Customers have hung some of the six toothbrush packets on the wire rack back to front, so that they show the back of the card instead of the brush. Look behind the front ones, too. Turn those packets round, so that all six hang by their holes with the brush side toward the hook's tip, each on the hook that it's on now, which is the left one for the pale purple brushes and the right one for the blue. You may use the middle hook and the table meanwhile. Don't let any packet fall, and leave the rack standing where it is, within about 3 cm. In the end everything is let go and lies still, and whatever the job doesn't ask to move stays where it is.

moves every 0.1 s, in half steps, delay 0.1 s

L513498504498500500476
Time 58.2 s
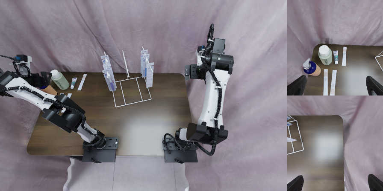C560 R569643362502587550600499497094 L374649366500555584600501499094

L527496511496500499476
L552490517492498499487
L575482521490496498500
L581472514490494500500
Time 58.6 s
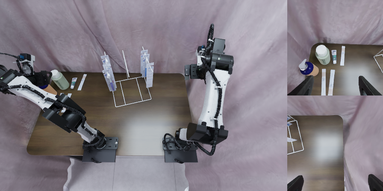C560 R569643362502587550600499497094 L380651369503558581600499497071

L584462505491490505500
L584464499491488503500
L590472498490486500500
L590476494492484499500
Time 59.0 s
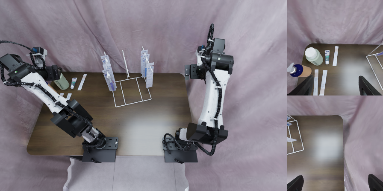C560 R569643362502587550600499497094 L394645373501561579600502497071

L590480487491482496500
L584480482492480497500
L582484482491478496500
L585492480489476494500
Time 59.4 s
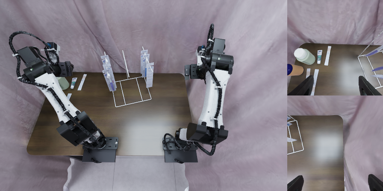C560 R569643362502587550600499497094 L409642374499564577600503500071

L571496480489476494500
L567500479489474494500
L565500479487472494500
L551500478489476494500
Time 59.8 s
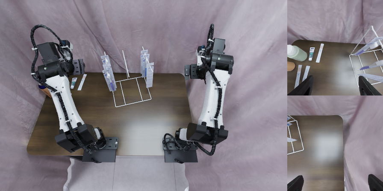C560 R569643362502587549600499497094 L424642374498568573600500503071

L549498478491474496500
L550492480492472499500
L542486483496476501500
L544480483498476502500
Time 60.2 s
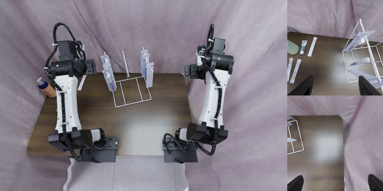C560 R569643362502587549600499497094 L438645374498574567600498505071

L539478487499472504500
L532482489499478504500
L536484490501478506500
L534486490501474508500
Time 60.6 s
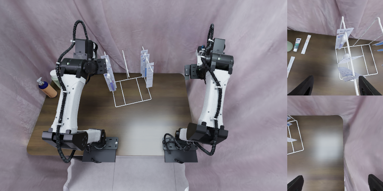C560 R569643362502587549600499497094 L446644373493575566599499511071

L534482490503478507500
L530482491507478507500
L516482493509476508500
L519480493511480508500
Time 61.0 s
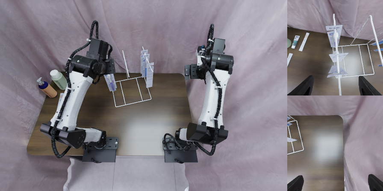C560 R569643362502587549600499497094 L456643372490575566599502513071

L517480495511482506500
L503480496511482506500
L489484502509484506500
L480488509509486504500
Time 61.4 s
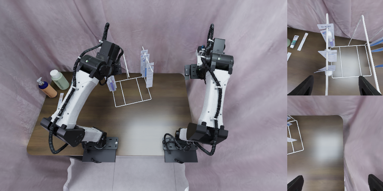C560 R569643362502587549600499497094 L461643371487573567599503515071

L479492513508488503500
L483496517508490503500
L484500522508490503500
L484504524508490503500
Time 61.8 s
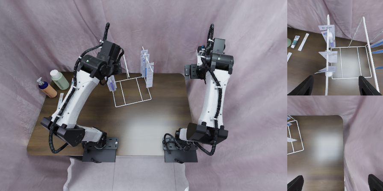C560 R569643362502587549600499497094 L461643372486572568598503517071

L484504520505492505500
L485498516505492505500
L486494512506494503500
L486494510506494503500
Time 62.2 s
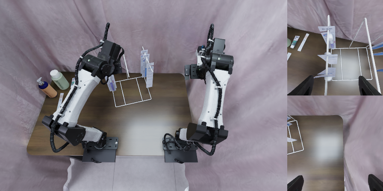C560 R569643362502587549600499497094 L461644374485573567598503518071

L486492508508494503500
L489492506506494503500
L489492506506494503500
L487492506505494505500
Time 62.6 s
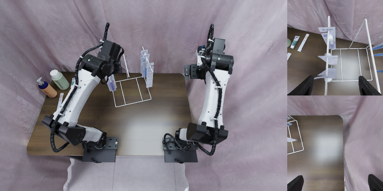C560 R569643362502587549600499497094 L460644374485572567598503519071

L487492506505496505500
L487492506505496505500
L487492506505494505500
L487492506505494505500
L487492506505494505500
L487492506505494505500
L487492506505494505500
L489494504506496503500
L491494505
L493496503
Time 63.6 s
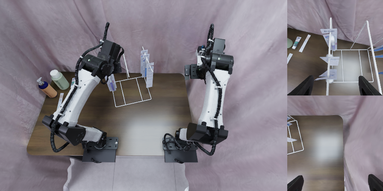C560 R569643362502587549600499497094 L460644375483571568598504520071

L494498501
L496498499
L496500499
L496500499
L496500499
L496500497
L496500497
L496500497
L488510510500498502490
L482520523498496502490
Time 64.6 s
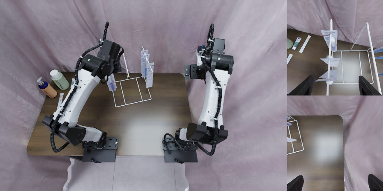C560 R569643362502587549600499497094 L459644375483571569598504521069

L482520521498498502494
L490520525
L496522524
L497522526
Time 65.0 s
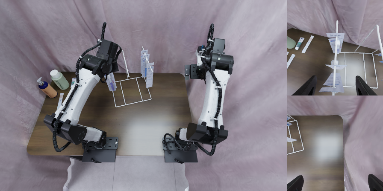C560 R569643362502587549600499497094 L455646378479570568597506525061

L500520524498504498500
L507516517499506496500
L509514516499508496500
L508514514499508496500
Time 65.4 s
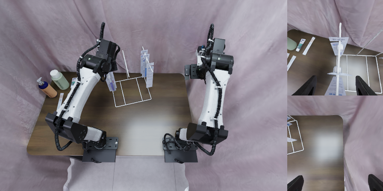C560 R569643362502587549600499497094 L453648381477570568596507526061

L505516515497508493500
L505518517497508493500
L507516516497508493500
L512514510497508495500
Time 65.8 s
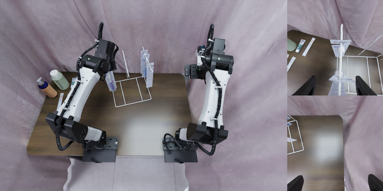C560 R569643362502587549600499497094 L451650383477570567596507526061

L515508507499508496500
L513508504499508496500
L514508502497508495500
L514508502497508495500
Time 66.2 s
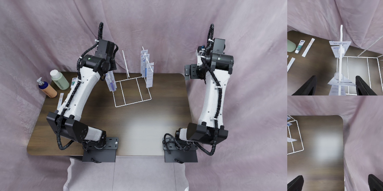C560 R569643362502587549600499497094 L452650384477570568597507525061

L514506500497506493500
L514506500497506493500
L514506500497506493500
L514506500497506493500
L514506500497506493500
L514506500497506493500
L512506502499506496500
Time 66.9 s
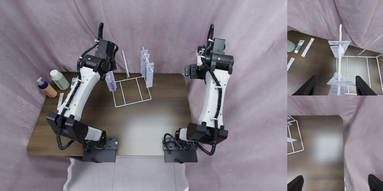C560 R569643362502587549600499497094 L452651384479571568597506524061

L508504501
L504502501
hold
hold
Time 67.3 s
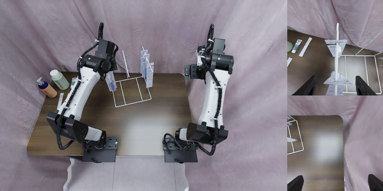C560 R569643362502587549600499497094 L453651384481571568597505523061

hold
hold
hold
hold
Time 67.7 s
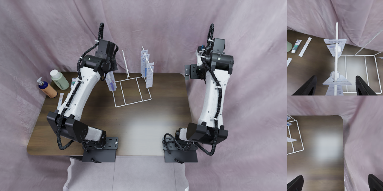C560 R569643362502587549600499497094 L453651384481571568597505522061

hold
L500498500500500500495
L500498500500500500495
L500500500500500500494
L498498500500498500494
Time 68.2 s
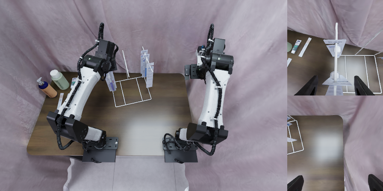C560 R569643362502587549600499497094 L453651384481571568597505522056

L500498500500498500494
L500498500500498500494
L500498500500498500494
L500498500500498500494
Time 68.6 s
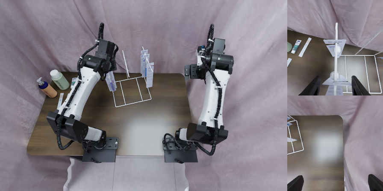C560 R569643362502587549600499497094 L453651384481571568597505522047

L498498500500498500494
L498498500500500500494
L500498500500500500494
L498498500500498500494
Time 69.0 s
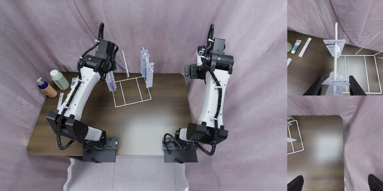C560 R569643362502587549600499497094 L454651384481571568597505522041

L498498500500498500495
L498498500500498500495
L497494506504500501507
L496488511506500499500
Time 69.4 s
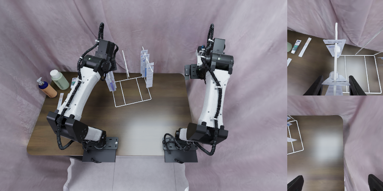C560 R569643362502587549600499497094 L454651384481571568597505522041

L496488511506500499500
L496490509
L501490508
L501492506
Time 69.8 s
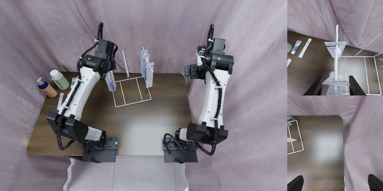C560 R569643362502587549600499497094 L453651385481570569597505522041

L501492506
L501492506
L501492506
L501492506
L501492506
L501492506
L499494504
L499494504
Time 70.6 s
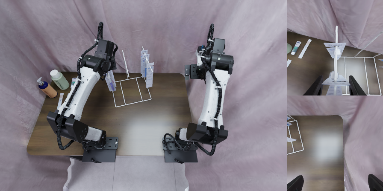C560 R569643362502587549600499497094 L453651385481570569597505522041

L500496502
L502496502
L502496502
L502496502
L502496502
L502496500
L502496500
L500496500
L500496500
L500496500
L500496500
L500496500
L500496500
R492502497504496503476 L494496501
R485504493506492503476 L489496502500498502500
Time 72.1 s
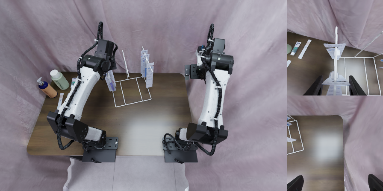C560 R569643362502587549600499497088 L453650386481570569597504522041

R464508486513480508486 L481496505
R447504480525468510500 L477494506502498502500
R431500478534458514500 L470494509504498503500
R423496478542452514500 L469492513
